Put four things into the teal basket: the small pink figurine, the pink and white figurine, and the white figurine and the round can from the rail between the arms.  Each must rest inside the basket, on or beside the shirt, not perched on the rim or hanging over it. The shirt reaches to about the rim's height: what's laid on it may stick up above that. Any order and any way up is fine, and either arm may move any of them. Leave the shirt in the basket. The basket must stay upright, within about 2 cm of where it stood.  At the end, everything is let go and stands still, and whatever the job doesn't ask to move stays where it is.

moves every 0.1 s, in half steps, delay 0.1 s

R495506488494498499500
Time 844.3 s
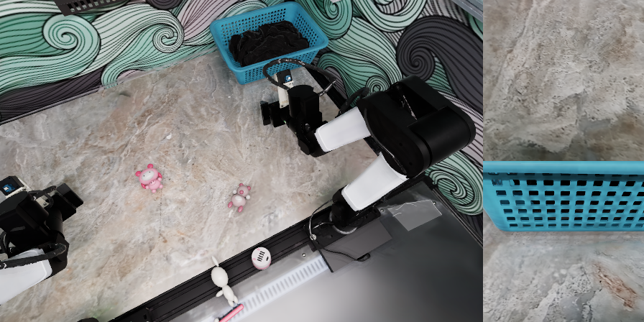C563 R527653383474542587595493531095 L375658305443552563575502566095

R490514477488498497500
R474510458481494496500
R460500448480490498500
R441488432480486498500
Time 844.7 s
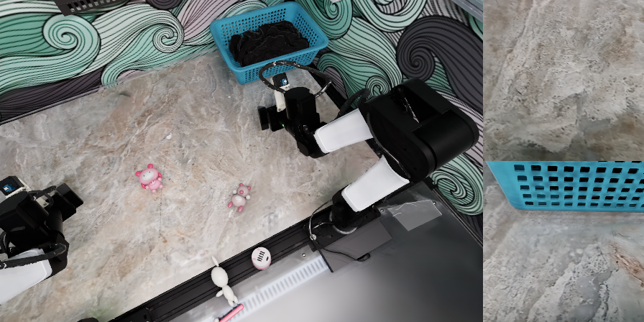C563 R522655377471549582593494537095 L375658305443552563575502566095

R428484423476484496500
R406478411475478494500
R400474406475478494500
R395480400475476492500
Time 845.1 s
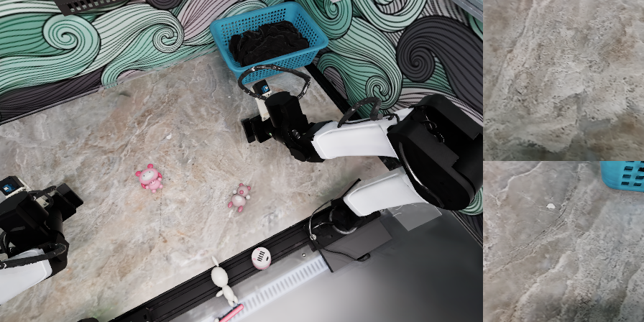C563 R505651363459557571585497552095 L375658305443552563575502566095

R395484398477476490500
R393486400479478488500
R391492401478480486500
R393502400480482482500
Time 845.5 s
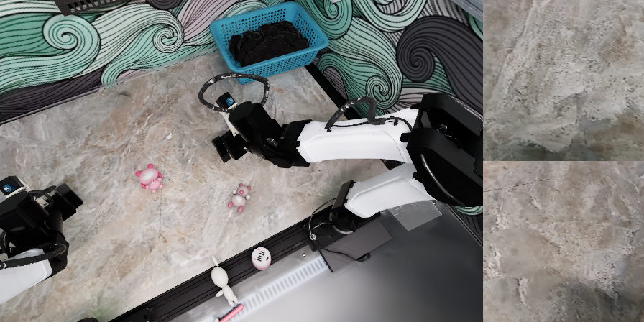C563 R484648345448565555573501568095 L375658305443552563575502566095

R397504400482486480500
R397504400484488480500
R396502402488490479500
R405500415490494481500
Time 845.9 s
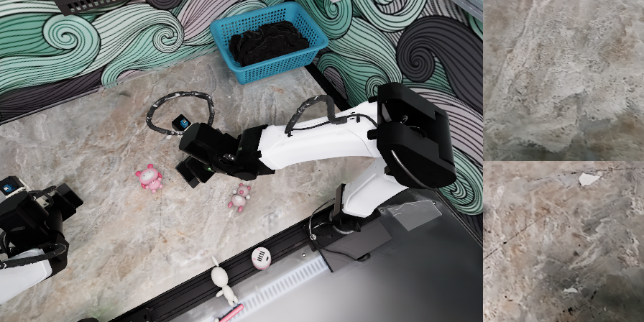C563 R463649327447574542563502577095 L375658305443552563575502566095

R416500426494496482500
R441496450497498488500
R454492466499500492500
R481494488501502494500
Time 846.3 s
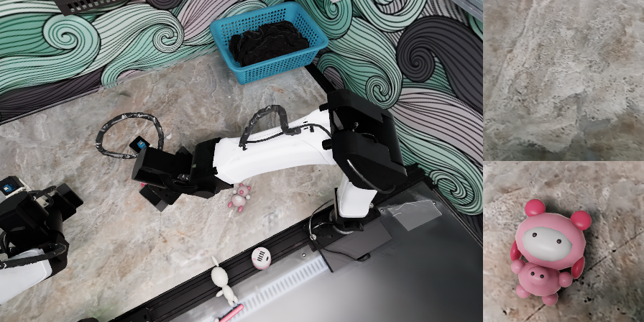C563 R449648315448578536558502581095 L375658305443552563575502566095

R494494499504504496500
R505496506504506496500
R505496506504504498500
R502496504
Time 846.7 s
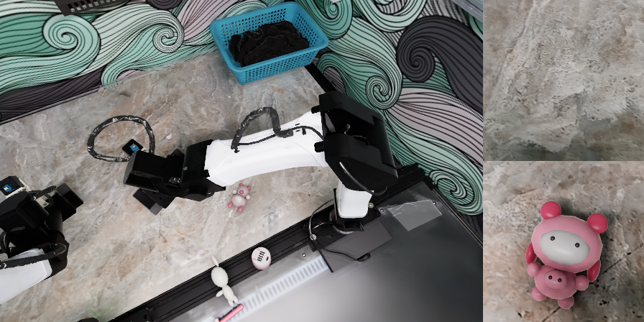C563 R448648314449578536559501581095 L375658305443552563575502566095

R500494504
R500496504
R500496502
hold
